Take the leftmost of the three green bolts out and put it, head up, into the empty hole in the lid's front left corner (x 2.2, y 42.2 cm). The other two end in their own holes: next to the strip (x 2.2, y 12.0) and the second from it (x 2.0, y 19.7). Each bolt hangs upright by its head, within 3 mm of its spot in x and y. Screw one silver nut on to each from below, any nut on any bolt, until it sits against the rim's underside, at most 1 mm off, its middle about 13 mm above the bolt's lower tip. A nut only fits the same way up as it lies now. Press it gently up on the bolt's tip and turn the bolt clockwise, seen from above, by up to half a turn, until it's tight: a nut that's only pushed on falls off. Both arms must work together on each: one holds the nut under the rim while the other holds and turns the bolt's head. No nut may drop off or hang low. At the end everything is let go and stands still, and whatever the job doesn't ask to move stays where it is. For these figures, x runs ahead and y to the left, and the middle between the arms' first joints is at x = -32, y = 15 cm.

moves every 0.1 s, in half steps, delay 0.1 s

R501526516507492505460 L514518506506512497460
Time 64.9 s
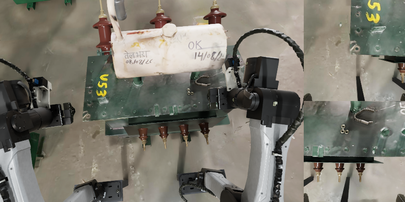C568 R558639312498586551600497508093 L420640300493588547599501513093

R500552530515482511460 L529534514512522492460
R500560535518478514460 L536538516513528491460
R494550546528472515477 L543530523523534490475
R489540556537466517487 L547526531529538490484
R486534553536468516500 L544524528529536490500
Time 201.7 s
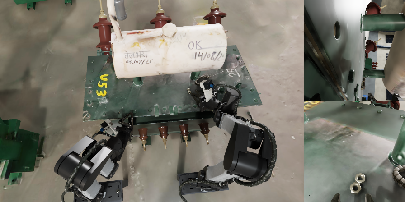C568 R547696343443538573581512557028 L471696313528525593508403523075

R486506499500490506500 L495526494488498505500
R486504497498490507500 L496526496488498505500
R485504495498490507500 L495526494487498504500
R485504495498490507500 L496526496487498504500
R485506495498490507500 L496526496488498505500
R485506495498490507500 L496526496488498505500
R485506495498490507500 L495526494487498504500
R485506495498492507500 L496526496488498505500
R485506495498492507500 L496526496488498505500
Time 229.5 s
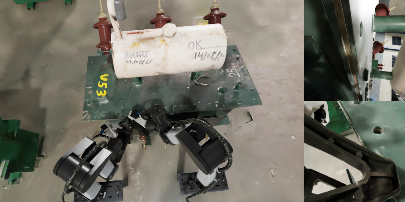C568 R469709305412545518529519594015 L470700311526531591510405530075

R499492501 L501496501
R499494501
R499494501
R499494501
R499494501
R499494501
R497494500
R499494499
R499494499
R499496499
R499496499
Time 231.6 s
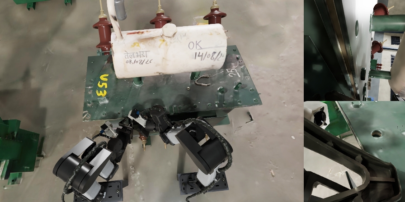C568 R469708306412544518529519594027 L470699311527530592509405529075

R499498496
R500494497497498503500
R500488497497496506500
R507480496498494510500
R516474496499492514500
R540466493499494511500
R560462486501494507500
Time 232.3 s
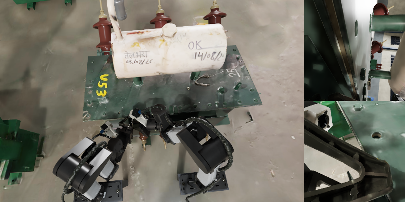C568 R470707306410541516527522594027 L470699311527530592509405529075

R559438484505490506506
R546420488510482508506
R537422502511478506500
R532432517508476506500
R521454511506480503500
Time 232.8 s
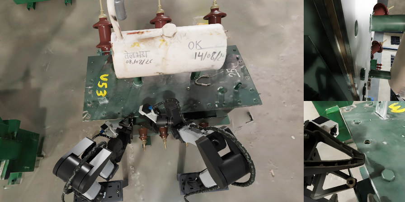C568 R480695309408536514522519596032 L470699311527530592509405529075

R513474515504480502500 L500496500501502499507
R508490515501480501500 L501492501503502500507
R506492527503482503500 L501488504504500499505
R506500519501488501500 L501490504
R500510506500488500500 L501492504504500499511
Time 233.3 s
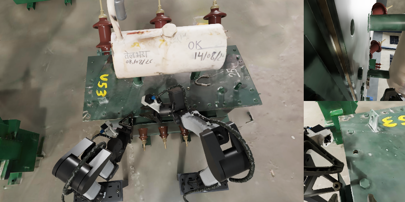C568 R481690317406533508514516598032 L471698311527529592509404528081

R494514500501488501500 L501490504504500499511
R491514505501488501500 L503490506504500499506
R493512504503490503500 L501492504
R493508504503492503500 L503490506
R491506502503492503500 L503490506506500500500
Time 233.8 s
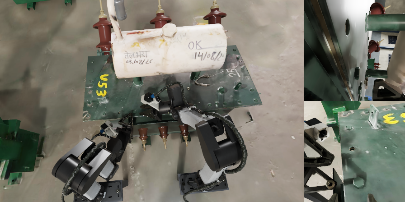C568 R481694319406534504509516598032 L471697311527527592508404526092

R490506507504492504500 L503492506
R491502508504492504500 L501498504
R493498504504494504500
R496494498504494504500
R497492497504496504500
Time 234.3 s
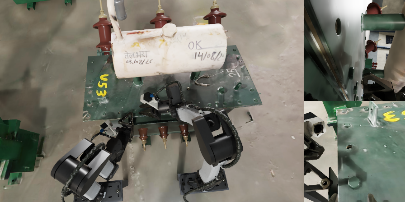C568 R480696320406533502508515599032 L471695312528525593507403525092

R499492499503496503500
R497494497
R499494496
R499494496 L500506500
R499494496 L500504500
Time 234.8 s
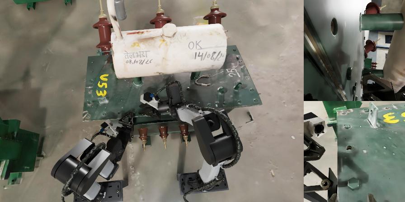C568 R479696320406533502507515599032 L471695312528525593507403524092

R499494496
R499494496
R499494496
R499494496
R499494496
R499494496
R499494496
R500494497
R500494497
R500496497
R499496496
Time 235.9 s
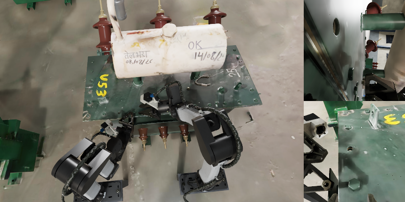C568 R479696320405532501506514599032 L471696312528525593508403524092

R500498497
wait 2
R493498498
R487498498500502497500
R483500502
R479500503502504496500
R478500506503506494500
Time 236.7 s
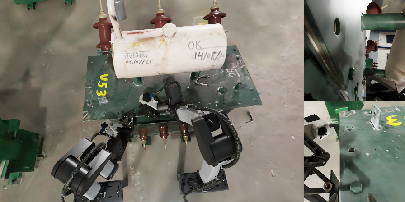C568 R478695319405532501505514599033 L471696312528526593508403524092

R480502510503508494500
R480502513503510494500
R485500513503508494500
R487506512505510493500
R488510511505510490500
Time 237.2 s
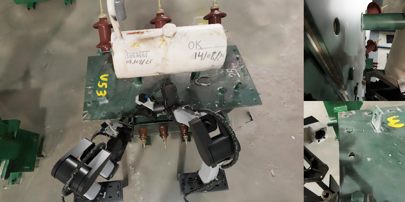C568 R475696319406534502507513599033 L471696312528526593508403524092

R487516509505510487500
R491514508503508489500
R497516508503510489500
R500518508502510487500
R498522507501510486500
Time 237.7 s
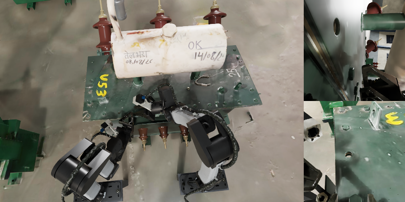C568 R473697320408538505510510599033 L471696312527526593508403524092

R497524503501508486500
R499526501501508483500
R501528501502510482500
R503528503502510482500
R503528503502510482500
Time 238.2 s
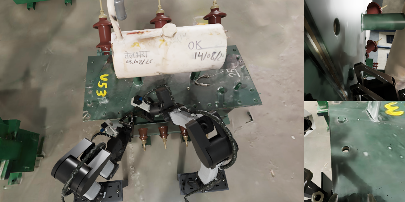C568 R473701320411545508514509599033 L471696312527526593508403524092

R503528503502508482500
R500500500500500500500
R500500500500500500500
hold
hold
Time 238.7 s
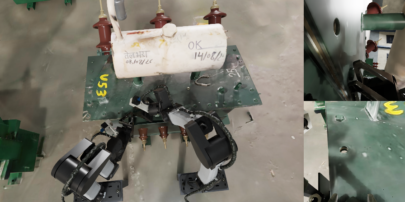C568 R472701320412546510515507599033 L471696312527526593508403524092

R503502500500500500467
R504502502500500500467
R503502500500500500485
R501502499500500500485
R501502499500500500485
hold
R503494500498498504490 L502502511
R504488502497498508490 L505502520
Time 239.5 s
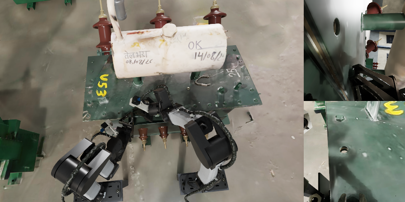C568 R472701320412546510514507599015 L471695312527525593508403524092

R504482502497496511490 L506504524
R504484502498498510490 L502514514
R501484501498498510490 L498522510494500503500
R501484504500498508490 L497528511493500504500
R503484503498498510490 L498526515493500504500
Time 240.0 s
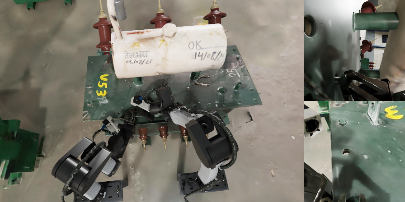C568 R472699320410542507512509599015 L473693316528522594506402521092

R501484504498498510490 L498520518
R501484504498498510490 L498522515494500503500
R500486503498500507490 L497520511
R500490503 L495520507
R500492503 L494518503
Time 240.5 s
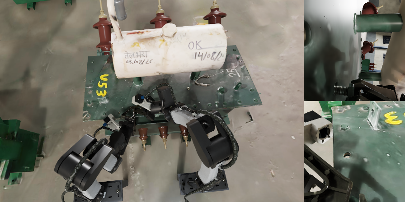C568 R473697320408539506511510599015 L474694319527522594506402521092

R500494503 L494518500
R500494503 L494520500
R500496503 L494520500
R501496501 L494520500
R501496501 L494518500
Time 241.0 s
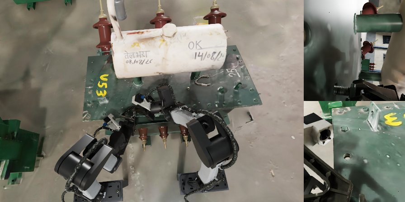C568 R472697320408538506511511599015 L474694319527522594506403521092

L494516500
L496514501
L496512501
L496512501
L496510501
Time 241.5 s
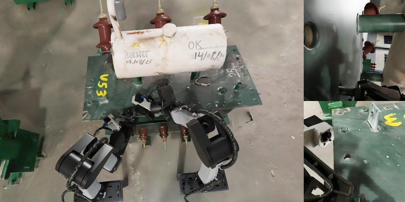C568 R472697320408538506511511599015 L474695319527523593507403522092

L496508501
L497508500
L496508501
L497510500
L497510500
L497510500
L497510500
L497508500
L496508501
L497508500
L497508500
L499506501
L501506510
L502506517
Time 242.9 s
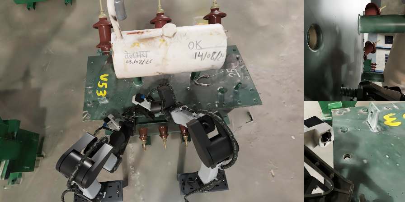C568 R472697320408538506511511599015 L473695319527524593507403523092

L503508521
L501514513494502503500
L501518510493502504500
L501518510493502504500
L502516514493502504500
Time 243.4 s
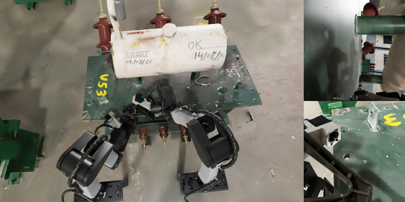C568 R472697320408538506511511599015 L474695322527523593506403522092

L502514514493500504500
L501516507493500504500
L499516501494500503500
L497514500
L499512499
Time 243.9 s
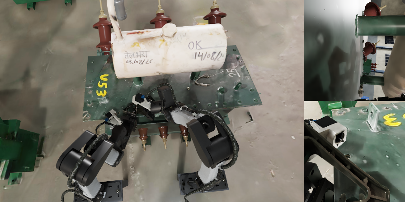C568 R472697320408538506511511599015 L475695324527524593507403523092

L497512500
L497512500
L497512500
L497512500
L497512500
L497510500
L497508500
L497506500
L497506500
L499506499
L499506499
L497506500
L497506500
L499506499
L499506499
L499506499
L497506500
L497506500
L499506499
L499506499
L499506499
L499506499499500501494
L500504500499500501494
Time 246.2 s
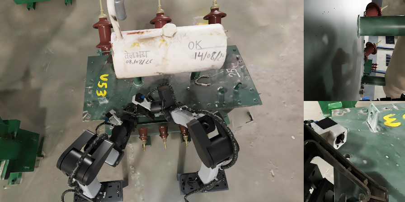C568 R472696320408538506511511599015 L475696324527525593507403524091

L500500500499500501488
L501498501499500501491
L501494501500500500493
L503486503504500499500
L503482503
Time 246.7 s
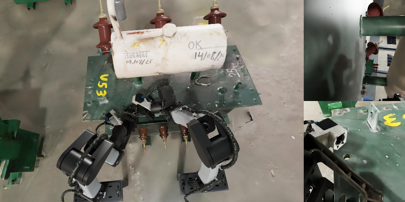C568 R473697320408538506511511599015 L475697324527526593508404525077

L503480503506502497500
L503480503506502497500
L504478504506502497500
L503474506506500497500
L504472507506500497500
L504472507506500497500
L504472507506500497500
L504470507507500496500
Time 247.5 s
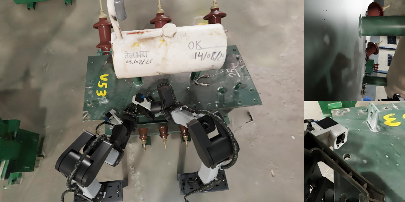C568 R473697320408538506511511599015 L475696325527527592508404526077

L504470507507500496500
L504468507507500496500
L504466507509500498500
L505466509510500496500
L505464509510500496500
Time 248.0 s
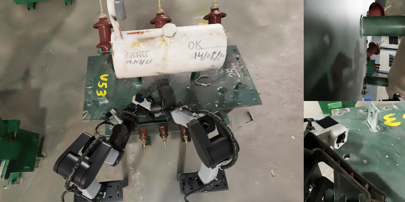C568 R473697320408538506511511599015 L475697325527528592509404527077

L505462509510502496500
L505462509510502496500
L505460509512502495500
L505460512512500495500
L505458512512500495500
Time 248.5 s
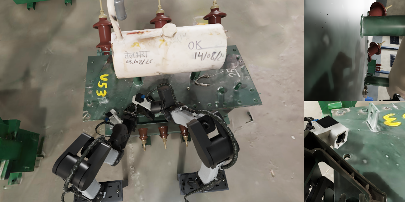C568 R473697320408538506511511599015 L475697325527529592509404528077

L505458512512500495500
L505456512513500494500
L505456512513500494500
L505454512513500494500
L506454513513500494500
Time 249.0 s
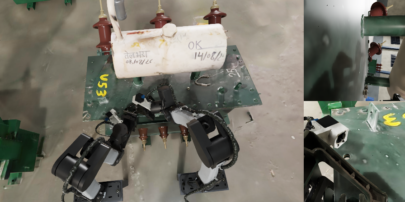C568 R473697320408538506511511599015 L475697325527530592510405528077

L506452513513500494500
L506450513515500492500
L506450513515500492500
L506450513515500492500
L506448513515500492500
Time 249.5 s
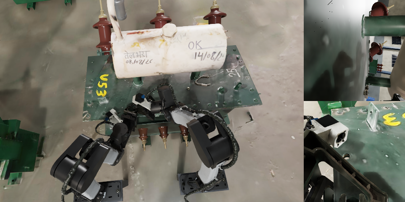C568 R473697320408538506511511599015 L475697325527531591510405529077

L506448513515500492500
L506448513516500491500
L508446515517500492500
L508446515517500492500
R501508499 L508446515517500492500
R502522496501500499490 L508446515516500491500
R502528493500502497490 L508446515516500491500
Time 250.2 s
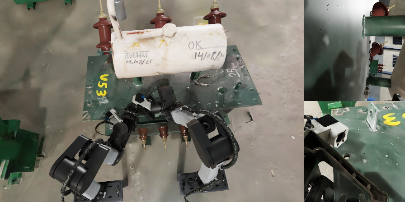C568 R473697320408538506511511599015 L475697325527532591511405530077

R502534493 L508446515517500492500
R504534496 L508446515517500492500
R504536496496502496490 L508446515519500491500
R504540496495502494490 L509446513519502491500
R504544496495502494490 L509446513517502492500
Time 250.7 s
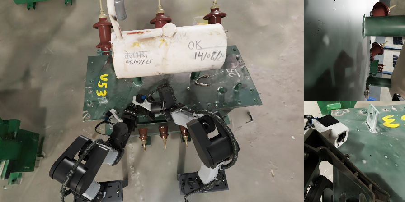C568 R473697320407536507511509599015 L475697325527532591511405530077

R506544495495502494490 L509446513519502491500
R505544493493502493490 L506446513519500491500
R506546492493502493490 L506446513519500491500
R506546492493502493490 L508446515519500491500
R506548492493502493490 L508446515519500491500
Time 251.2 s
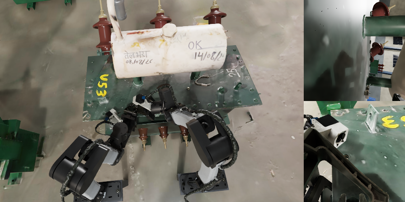C568 R473697321407536508511508599015 L475697325527532591511405530077

R506548492490502492490 L508446515519500491500
R506548492490502492490 L508446515519500491500
R506550492490502492490 L508446515519500491500
R506550492490502492490 L508446515516500491500
R506550492490502492490 L509448513516502491500
R506550492489502491490 L508448512516502491500
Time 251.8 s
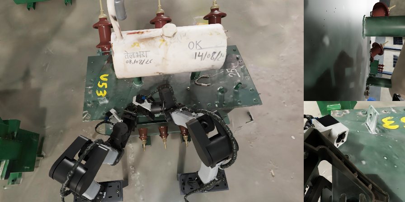C568 R472697321407535508511507599015 L475697325526532591511405530077

R506550492491504490490 L506448513519500491500
R506552492491504490490 L506448513519500491500
R506552492491504490490 L508448512519500491500
R507552493491504490490 L508450512519500491500
R507552493491504490490 L508448512519502491500
R506554492491504490490 L509448513519502491500
R507554493491504490490 L509450513519502491500
R507554493489504491490 L506450513519500491500
R507554493489504491490 L506450513519500491500
R506554492491504490490 L508450512519500491500
R506554492491504490490 L508450512519500491500
R507554493491504490490 L508452512519502491500
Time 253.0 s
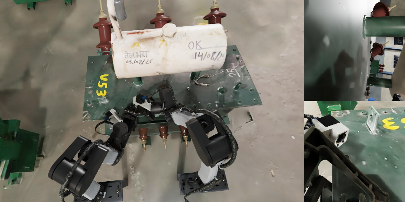C568 R472697321406535507510507599015 L475697325526532591511405531077

R507554493489504488490 L508452512517502489500
R507556493489504488490 L508452512517502489500
R507554493489504488490 L508452512519500491500
R507556493489504488490 L508452512519500491500
R507556493489504488490 L508452512519500491500
R507556493488504490490 L507454510517500489500
R507558493489504488490 L507454510517502489500
R507558493489504488490 L507454510517502489500
R507558493489504488490 L507456510519502491500
R507558493489504488490 L507456510519500491500
R507558493489504488490 L507456510519500491500
R506556492489504488490 L507458510519500491500
R506554492489506488490 L505458509517500489500
R506554492488506487490 L505460509517502489500
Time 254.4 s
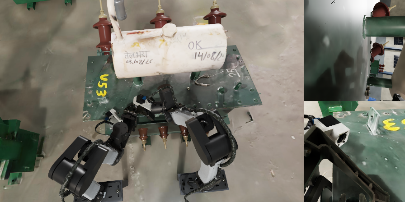C568 R472697321406533507509507599015 L475697325526532591511405531077

R511536506491508484490 L505460509517502489500
R517518522492510483490 L505462509519500491500
R511512527499510484490 L505462509519500491500
R503506530506510489490 L504462507519500491500
R495504515507504493490 L505464506516502491500
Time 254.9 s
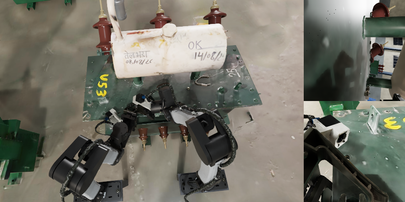C568 R472697321406535505509509599015 L475697325526532591511405530077

R486504502504500496490 L505464506516502491500
R485508487497496497490 L505466506516502491500
R483514469490490498490 L504466504516502491500
R490524466485492495490 L506468503516502491500
R496532460479492492490 L506468503516502491500
R506538471479498489490 L506468503516502491500
R514542482481504485490 L506470503516502491500
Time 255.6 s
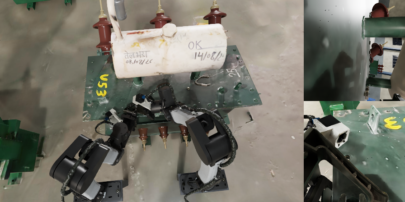C568 R472697321407535505508509599015 L475697325526531591511405530077

R514536495488508487490 L506470503515502492500
R513530505492510485490 L506470503515502492500
R514526512496510487490 L506472503515502492500
R515526511495510486490 L506472503515502492500
R508520509498508489490 L504472502515502492500
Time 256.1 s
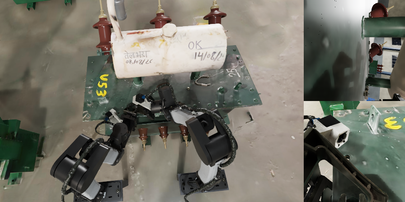C568 R472697321407535505508509599015 L475697325526531592510405529077

R501514507500506492490 L504472502515502492500
R501514501498504491490 L504474502515502492500
R501516499495504491490 L504474502513502494500
R500516494493502493490 L504474502513502494500
R500518494493502493490 L504476502513502494500
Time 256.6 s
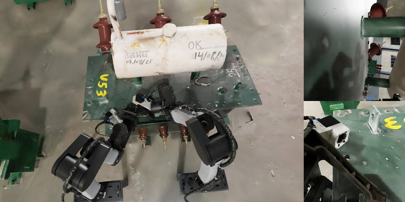C568 R472697321407535505508509599015 L475697325526530592510405528077

R502518496493504490490 L504476502513502494500
R502518496493504490490 L504476502512502492500
R502516496495504491490 L504476502510502493500
R502518496495504491490 L504476502510502493500
R502516496495504491490 L504478502510502493500
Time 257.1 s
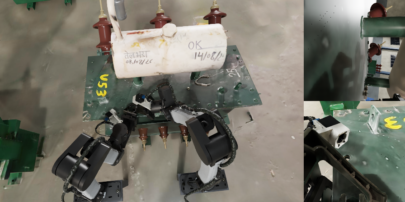C568 R472697321407536505508509599015 L475697325526529592510404528077

R502516496495504491490 L504478502510502493500
R502516496495504491490 L504478502510502493500
R502516496495504491490 L503478500510502493500
R502516496495504491490 L503478500510502493500
R502514496493502493490 L503478500510502493500
R502514496493502493490 L503480500510502493500
R502512496495502494490 L503480500510502493500
R503512494496502496490 L503480500510502493500
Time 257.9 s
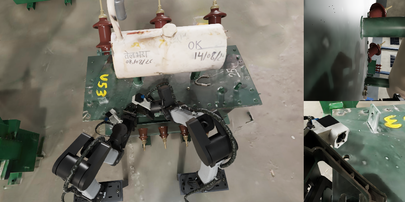C568 R472697321407537505509509599015 L475697325526529592509404527077

R505514493493502495490 L503482500510502493500
R506516492492502494490 L503482500509502495500
R506516492492500494490 L503482500509500495500
R506516492493500495490 L503484500509500495500
R506514492493500495490 L503484500509500495500
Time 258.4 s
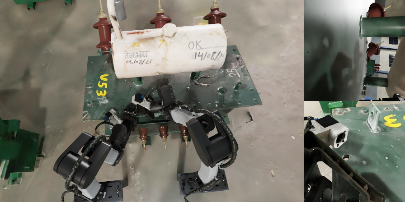C568 R472697321408538505509509599015 L475696325527528592509404526077

R507514493493502495490 L503484500507500496500
R507516493493502495490 L501486501507500496500
R506514495494502497490 L500486500507500496500
R506514492494500497490 L500486500507500496500
R506516492492500497490 L503486500507500496500
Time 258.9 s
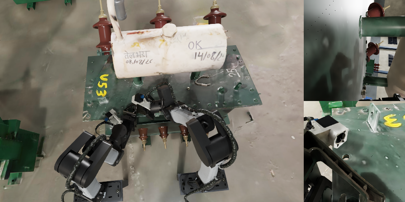C568 R472697321408538505509509599015 L475696325527527592509404526077

R506516492492502497490 L503488500507500496500
R507516493493502495490 L501488499507500496500
R507516493493502495490 L500488500507500496500
R507516493493502495490 L500488500506500497500
R506514492492500497490 L501490499506500497500
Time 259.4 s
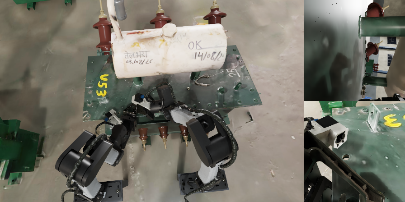C568 R472697321408538505510509599015 L475696325527526593508404525077

R506514492492500497490 L501490499
R506514492492500497490 L501490499
R506514495493502495490 L500490500
R506514495494502497490 L501490499
R506512495494502497490 L501492499
R506512495494502497490 L501492499
R507512493494500497490 L499492499
R507512493494500497490 L499492499
R506512495494500497490 L499494499
R506512495494500497490 L500494497
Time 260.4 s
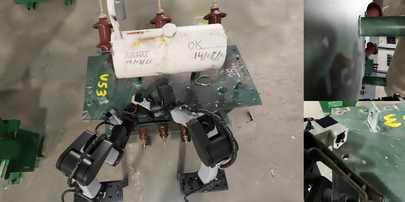C568 R472697321408538505510509599015 L475696325527526593508403525077

R506510495494502497490 L500494497
R506510495493502498490 L500494497
R506510495493502498490 L499494499
R506510495494500497490 L499494499
R506512495494500497490 L499496499
R506510495494500497490 L500496497
R506510495493500498490 L500496497
R506510495493502498490 L500496497
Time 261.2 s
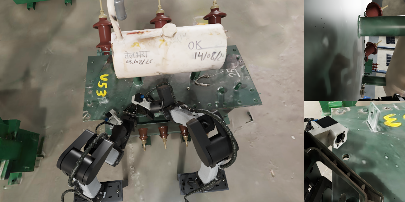C568 R472697321408538505510509599015 L475696325527525593508403524077

R506508495493500498490 L499496499
R506510495494500497490 L499496499
R506508495494500497490 L499496499
R506508495494500497490 L501496499
R506508495494500497490
